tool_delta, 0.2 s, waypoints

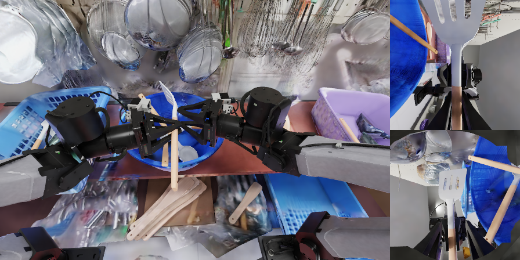R -16 307 324, -94 7 34, 7 100 -2, 46. L -35 303 285, 95 3 32, 3 -100 1, 16. Camera 558, 2 74 68, 100 -3 0

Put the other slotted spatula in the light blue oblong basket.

R510515463483495495501 L494488455513496496484
